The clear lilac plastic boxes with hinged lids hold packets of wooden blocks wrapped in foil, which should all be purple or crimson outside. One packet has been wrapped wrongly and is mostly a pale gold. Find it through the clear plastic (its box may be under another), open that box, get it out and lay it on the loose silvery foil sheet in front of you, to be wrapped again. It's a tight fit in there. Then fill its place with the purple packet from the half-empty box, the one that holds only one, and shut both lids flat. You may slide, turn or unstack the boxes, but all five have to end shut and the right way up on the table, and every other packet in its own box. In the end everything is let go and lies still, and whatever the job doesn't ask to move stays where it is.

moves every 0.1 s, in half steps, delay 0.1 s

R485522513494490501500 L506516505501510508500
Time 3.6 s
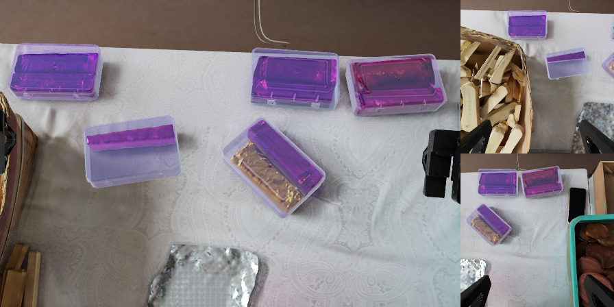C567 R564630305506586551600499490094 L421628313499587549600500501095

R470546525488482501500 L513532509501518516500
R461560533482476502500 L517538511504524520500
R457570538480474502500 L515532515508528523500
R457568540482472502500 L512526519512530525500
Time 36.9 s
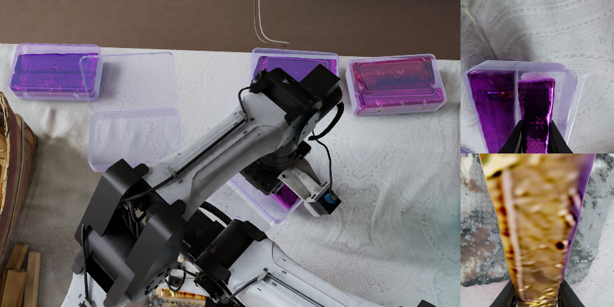C567 R498701284497600502514498599039 L512694325504600495434499425026

R500506500 L498492502
R500506500 L498494500
R500506500 L500494500
R500502500498500500514 L507496493
R500500500498500500514 L515496487
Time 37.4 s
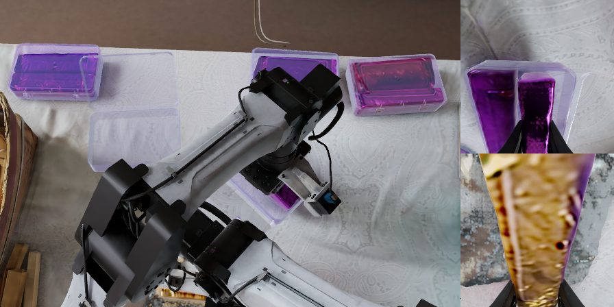C567 R498701284497600502514499599039 L512693325504600495434498425026

R500500498498500500513 L522496480
R502500496 L524498476
R500496496 L519504482498498496490
R500494496 L513512489495496492490
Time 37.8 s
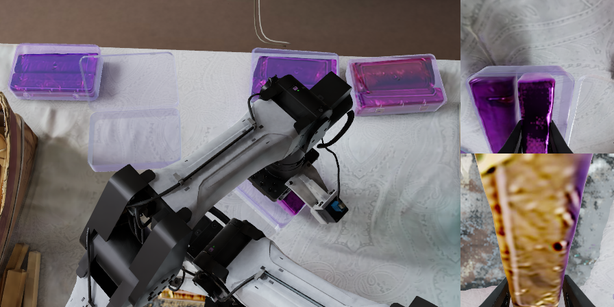C567 R498701284497600502514499599051 L515693322503600495432499427026

R500494496 L506520496491496489490
R500494498 L506526496487496487490
R502494498 L506524499487496483490
R500494498 L506522501489496483490
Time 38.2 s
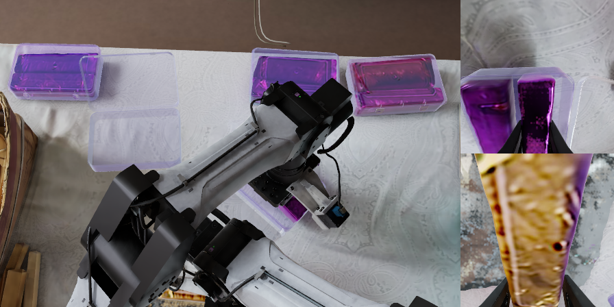C567 R498701284497600502514499599051 L516696321505600492432498426026

R500494496 L504524502489498485490
R500494496 L504520502489498485490
R500494496 L506518503489498485490
R500494498 L502522502489498485490
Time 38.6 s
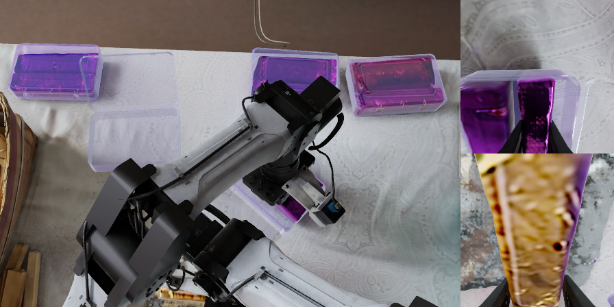C567 R498701284497600502514499599051 L515699321511599488433498426026

R500494498 L502520500491500489490
R500496498 L502518498493500491490
R500494496 L504512498496500494490
R500494496 L504512498496500494490
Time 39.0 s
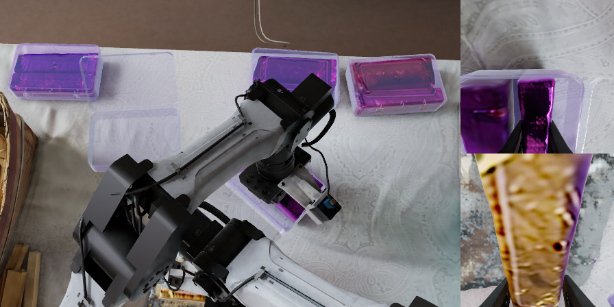C567 R498701284497600502514499599051 L515700322514598485433499426026

R500494496 L504510498496500496490
R500494498 L504512498496500496490
R500494498 L502510498496498496490
R500494498 L502510498496498496490
R500496496 L502512496496498496490
R500496496 L502510496496498496490
R500496498 L502510496496498496490
R500496498 L502510496496498496490
R500496498 L502510496496498496490
R500494496 L502510496496498496490
R500496496 L502510496496498496490
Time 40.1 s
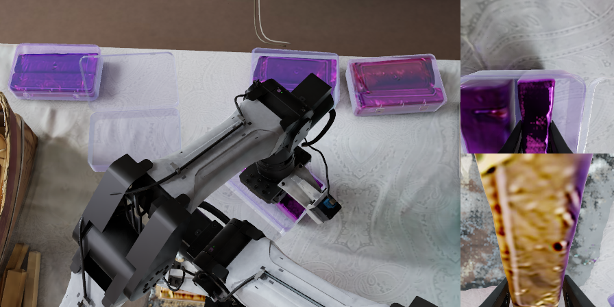C567 R498701284497600502514499599051 L515700322515598486433499426026

R500496498 L500510496
R500496498 L500510498
R500496498 L500508498
R500496498 L500508498
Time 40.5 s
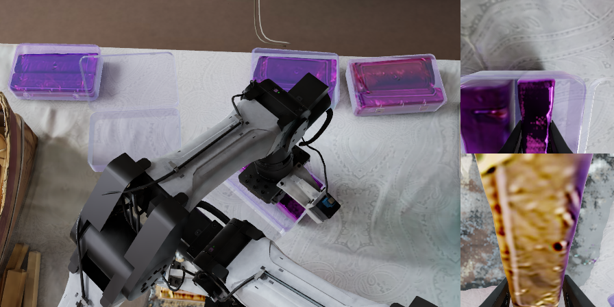C567 R498701284497600502514499599051 L515700322517597485434500425026

R500496496 L500508498
R500496496 L500508498
R500496498 L500508498
R500496498 L500508498
R500496498 L500508498
R500496498 L500508498
R500496498 L500508498498500500514
R500496498 L500508498498500500510
R500496498 L500508498498500500509
R498496498
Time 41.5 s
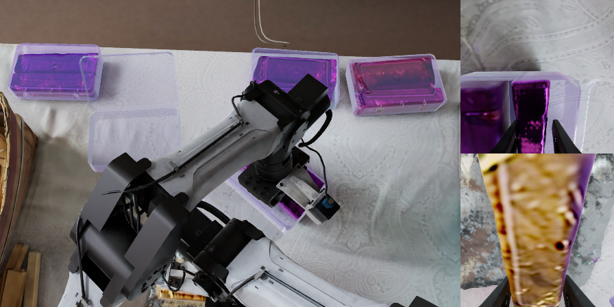C567 R498701284498600501514499599051 L515701321517597484434499425037

R498496500
R498496500
R498496500
R498496502
R498496502 L500474500
R498496502 L500444500
R498496502 L498420504500500502524
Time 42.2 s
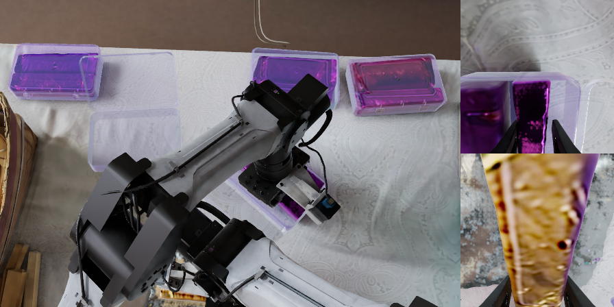C567 R499701284498600500514500599051 L516700321517597484434500425036

R498496502 L492410503498498502523
R498486502 L465430519496492504513
R498478500 L438458531495486506500
R498470502 L419478543493482509500
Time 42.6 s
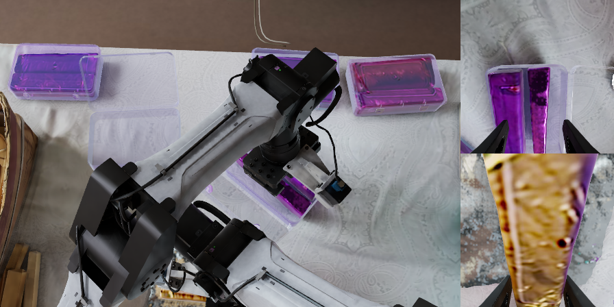C567 R499701284498600501514500599051 L517688325520597487435503424059

R496466504 L416484553495482506500
R496468502 L426480554496484504500
R498470502 L432484554496484504500
R500478500 L451494532496490504500
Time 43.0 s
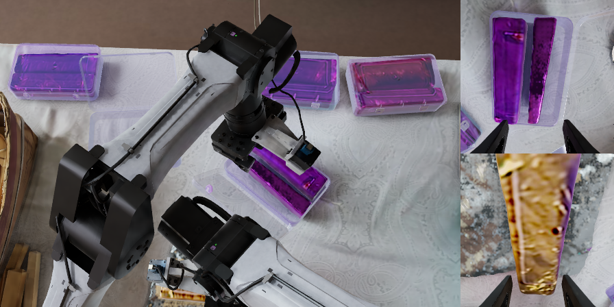C567 R498696284497600501514499599051 L505684335521597488445502417059

R498476502502504500500 L451498534496486504528
R496472504502506500500 L449498542500482502528
R495472506502506500500 L456498546502480502515
R491476517504518498500 L457498558508472499500
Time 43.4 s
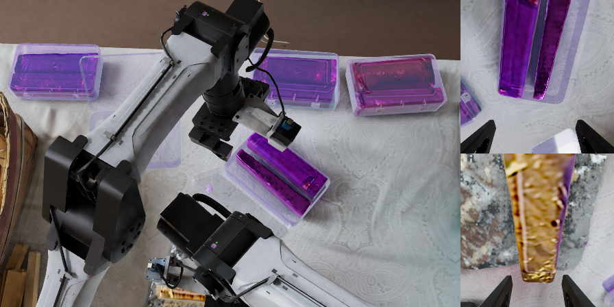C567 R498693284497600501514499599051 L497684342522597491452503413087

R490482523506530497500 L462500568512464497500
R488488529506540496460 L466500577518456494500
R489496533507546493460 L467502585522452494500
R489504537505550492475 L463502589524448494500
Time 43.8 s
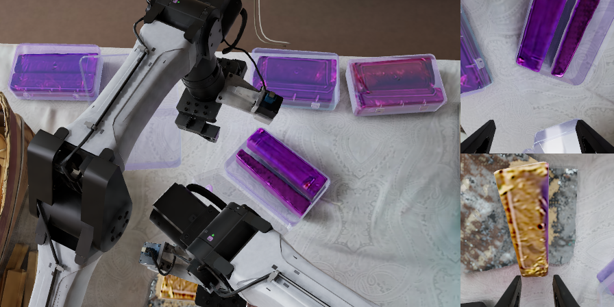C567 R496689286496600503526498597023 L491684352525597499467508406087

R491508539507552489500 L464492595528448494500
R489508541507552489500 L464482597530448493500
R491508541509554491500 L462476598530450493500
R494506543509552491500 L453476582524456496500
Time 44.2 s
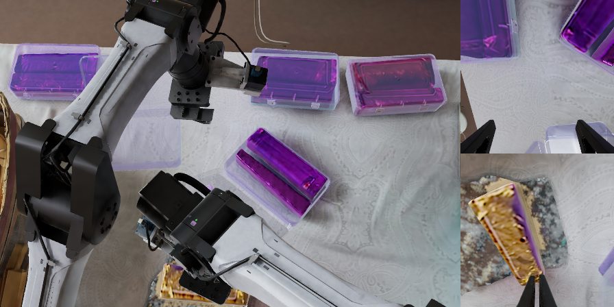C567 R494689290499600505546496589006 L486687363527595513491516402087

R496504543509548491500 L444480569518462500500
R500496550513542489500 L432484548510472503500
R505490556515536485500 L424484533506482505500
R513480563517526483500 L419486521503488508500
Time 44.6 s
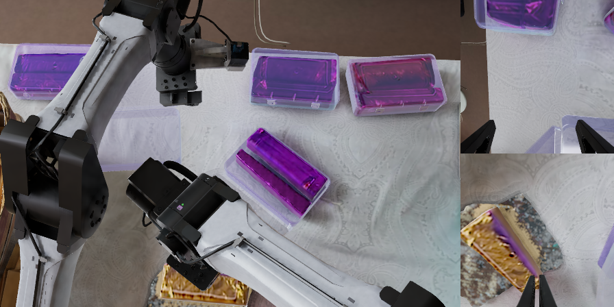C567 R492688294502600509563492577006 L478686370525594522507521402087

R522476566516518481500 L415486511499494508500
R532474568514512481500 L418486499497498510481
R540472569512508481500 L421484495497500510481
R552476572509504483500 L433482492499502510489
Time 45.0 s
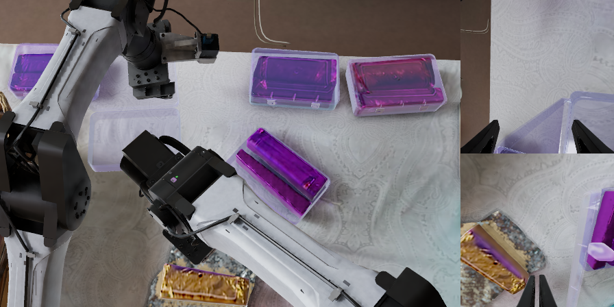C567 R493682303507599515569484571006 L466686372523595521512519403074

R562480573507502485500 L441480489501504510500
R553490560503500486500 L455478488503504508500
R557500559501498488500 L463470487509504507460
R557504561501496488500 L469460489517502507460
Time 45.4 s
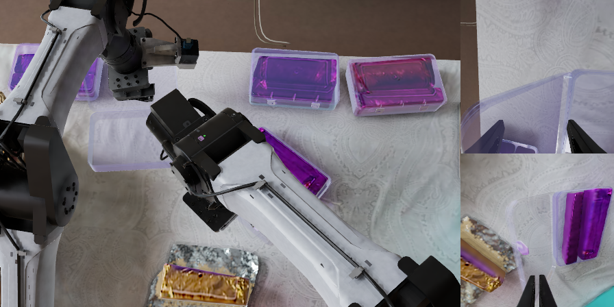C567 R501677312510598518571480568006 L458689371521596517511515402059

R555506558501496490500 L475456492519502506469
R556516563499496494500 L480476498523500508489
R554526568499494494500 L482482502525500508495
R548532564500496496500 L482484502525498508500
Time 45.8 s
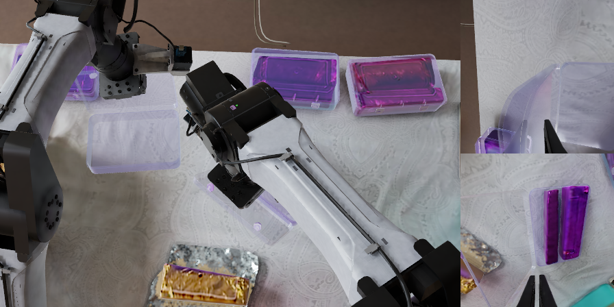C567 R510677320512598517570480568006 L456686366521596521510519402020

R544546565500496498500 L484484503527498508500
R538556563500494502500 L488482501527498508500
R529554558502494502500 L488484499525498508500
R525566552502496502500 L491486485517498509540
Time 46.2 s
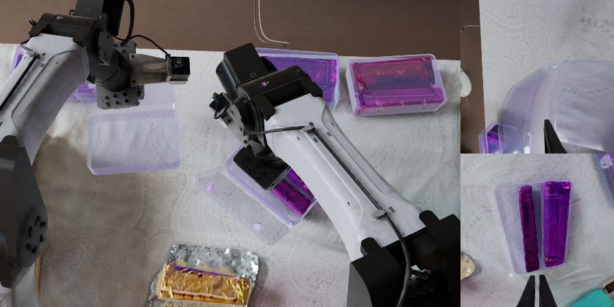C567 R519682328513598515570481569006 L455685364520593530510528405020

R520578544500496502500 L491488469511498509540
R515582535 L492482455507498509536
R514580527 L493484446503496508515
R508566521 L498478448503496508508
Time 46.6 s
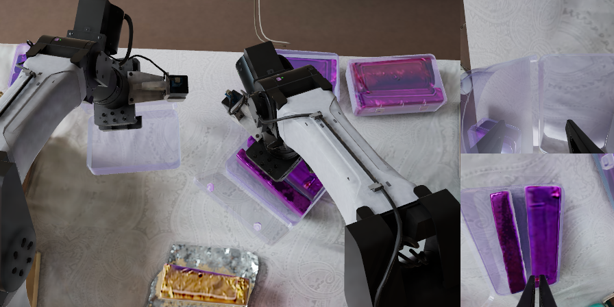C567 R522691333512598514570482570006 L454687357518594530509529405069

R504554518 L498474448503494506500
R501542516 L497476444501494506500
R503534512 L497480440497494508500
R503528508 L498490434489494509500
